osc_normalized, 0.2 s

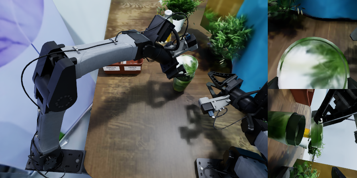R 278 -253 175, 80 57 -18, 6 23 97, 59. L 350 -152 169, 17 -74 -65, -98 -22 -1, 90. Camera -70 -8 644, 53 6 -84, 6 -100 -3

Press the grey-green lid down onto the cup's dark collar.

[-0.002, 0.004, 0.000, 0.001, -0.001, 0.011, -0.31, 0.004, -0.008, -0.022, 0.022, -0.014, -0.001, -0.89]
